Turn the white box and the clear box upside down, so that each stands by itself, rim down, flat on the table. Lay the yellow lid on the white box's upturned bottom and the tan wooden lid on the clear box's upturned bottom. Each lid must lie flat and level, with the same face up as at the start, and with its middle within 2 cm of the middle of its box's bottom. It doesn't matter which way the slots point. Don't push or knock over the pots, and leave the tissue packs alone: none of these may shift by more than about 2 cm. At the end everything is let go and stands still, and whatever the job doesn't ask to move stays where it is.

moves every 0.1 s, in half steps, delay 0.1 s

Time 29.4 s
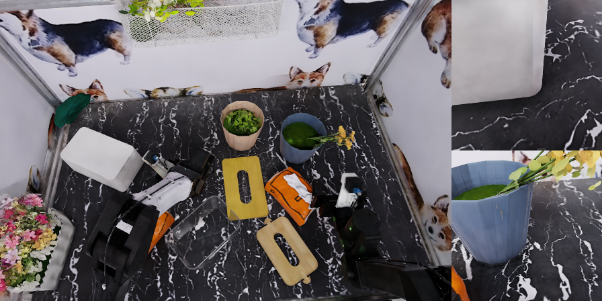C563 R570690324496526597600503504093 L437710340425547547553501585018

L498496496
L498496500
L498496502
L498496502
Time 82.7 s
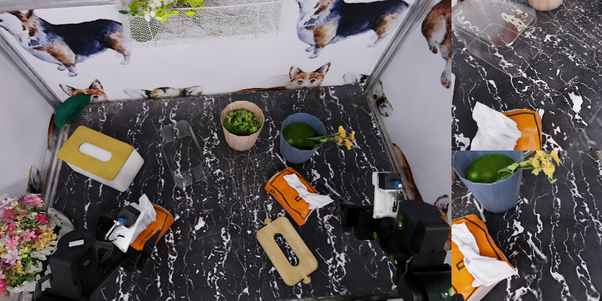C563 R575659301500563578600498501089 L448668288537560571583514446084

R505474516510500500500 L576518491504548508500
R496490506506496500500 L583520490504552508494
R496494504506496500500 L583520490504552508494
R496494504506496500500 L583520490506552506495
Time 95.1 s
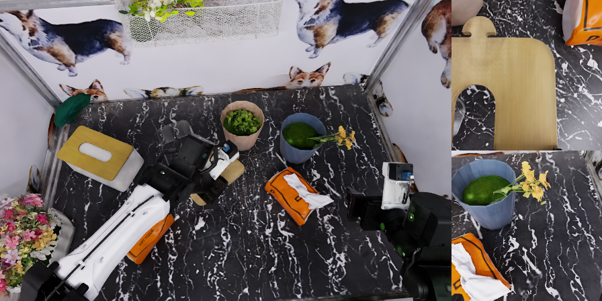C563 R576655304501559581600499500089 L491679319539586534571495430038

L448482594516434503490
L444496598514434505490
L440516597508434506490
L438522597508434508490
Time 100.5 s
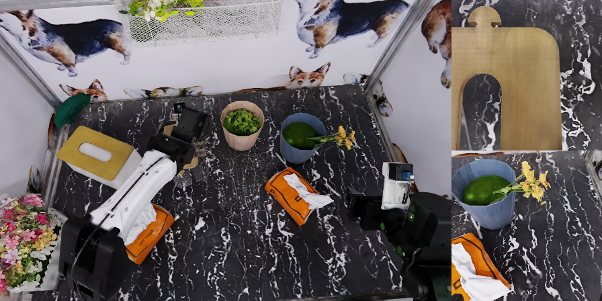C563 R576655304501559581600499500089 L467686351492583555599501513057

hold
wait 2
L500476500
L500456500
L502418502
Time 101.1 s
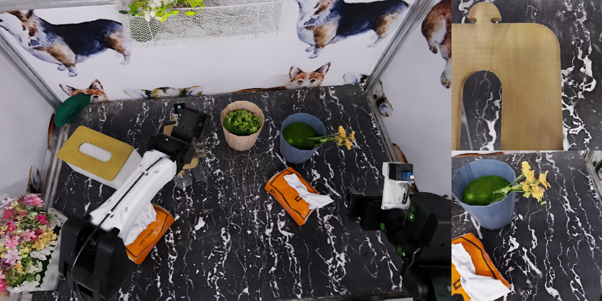C563 R576655304501559581600499500089 L467686350491584553599502513057

L504388508
L493406478502500498515
L479446441498500502515
L468486412490500504508
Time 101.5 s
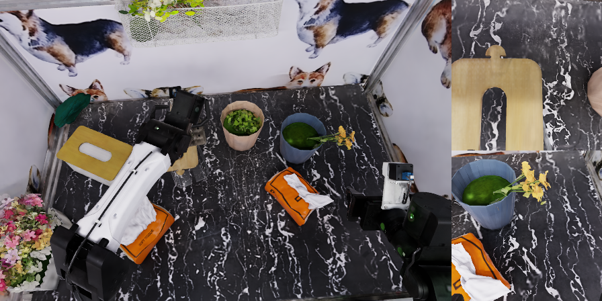C563 R576655304501559581600499500089 L467670350494581558599498513068

L479496439494500504500
L486486447498500500516
L488484445500498500516
L485484433500498500508
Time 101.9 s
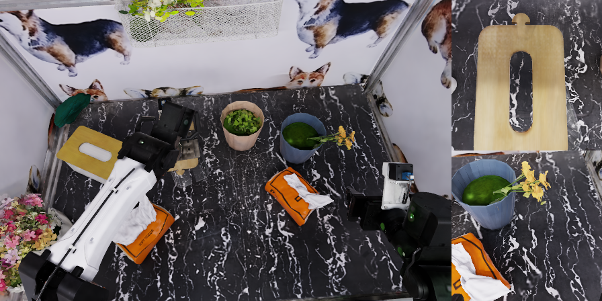C563 R576655304501559581600499500089 L462667338492583555599501513083

L488480449
L492480458
L496490466
L496500466
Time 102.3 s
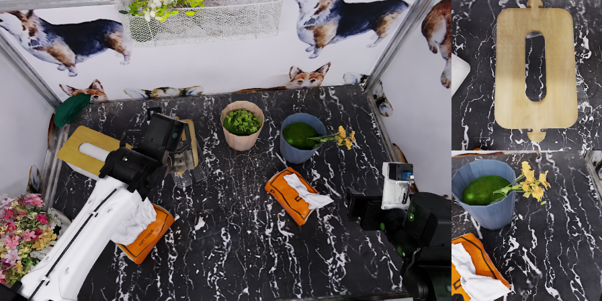C563 R576655304501559581600499500089 L459663329493583555599499513087

L495498468
L497496474
L497496480
L499500484
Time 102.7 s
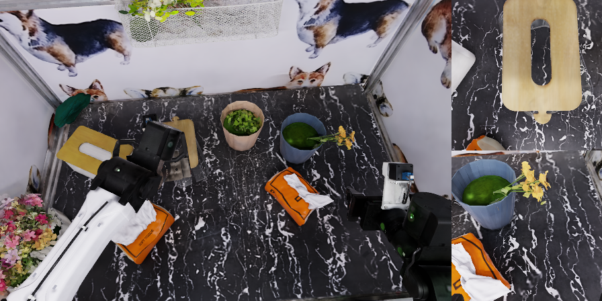C563 R576655304501559581600499500089 L457661324494583555599499513087

L499502484
L499502484
L497500484
L498500490
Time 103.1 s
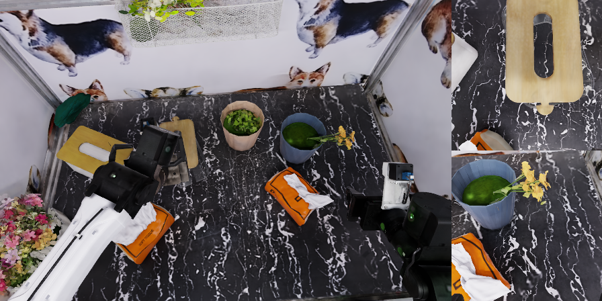C563 R576655304501559581600499500089 L457661321494583555599499513087

L500502496
L502504500
L504506500
L504506500
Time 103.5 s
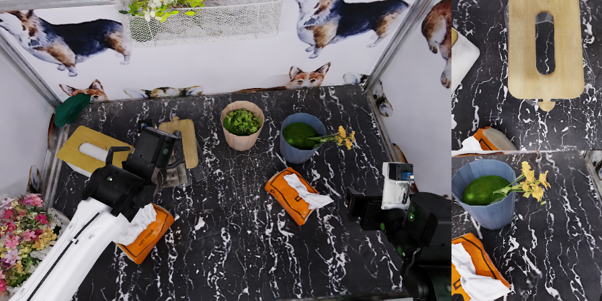C563 R576655304501559581600499500089 L456660320494583555599499513087

L502506502
L500506502
L500506502
L500508502
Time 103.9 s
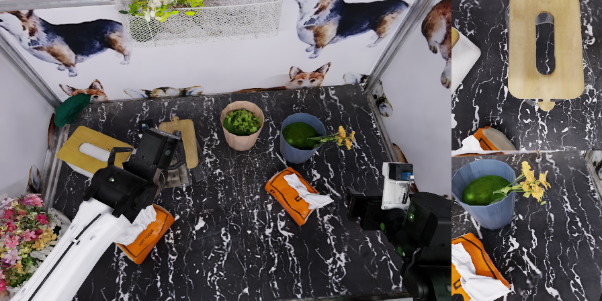C563 R576655304501559581600499500089 L456660320492583556599500514087

L502508502
L502508502
L502508502
L502506502
L502504502
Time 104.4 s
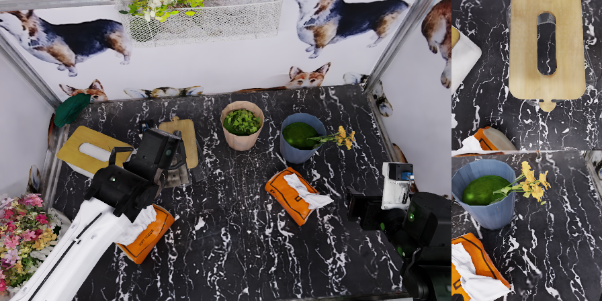C563 R576655304501559581600499500089 L456660320492583555599500514087

hold
hold
hold
hold
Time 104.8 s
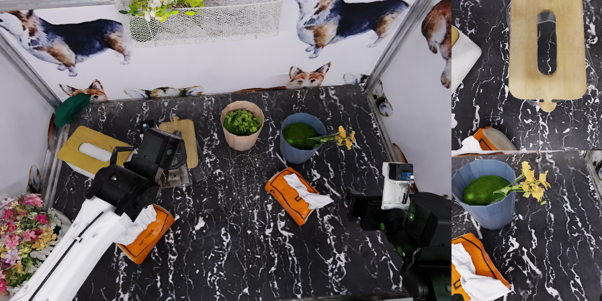C563 R576655304501559581600499500089 L456661320492583555599500514087

hold
hold
hold
hold
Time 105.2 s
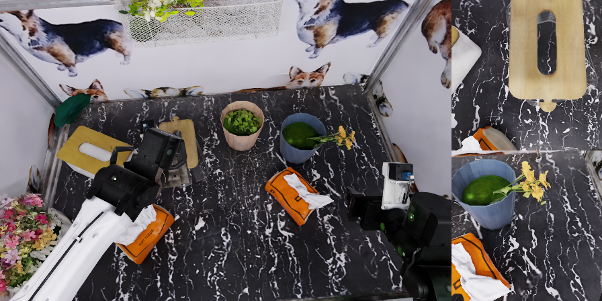C563 R576655304501559581600499500089 L456661320492583555599500514087

hold
hold
hold
hold
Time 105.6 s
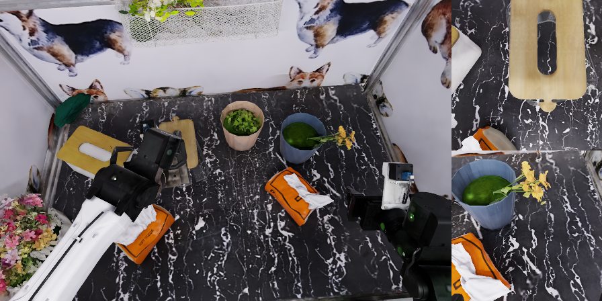C563 R576655304501559581600499500089 L456661320492583555599500514087

hold
hold
hold
hold
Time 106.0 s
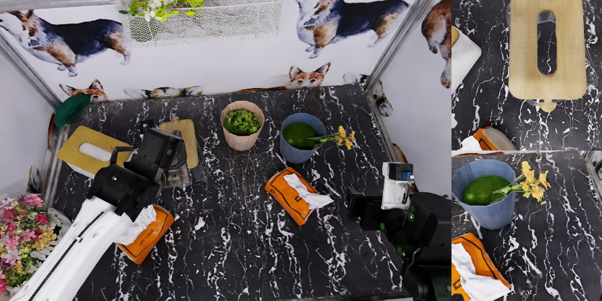C563 R576655304501559581600499500089 L456661320492583555599501514087

done
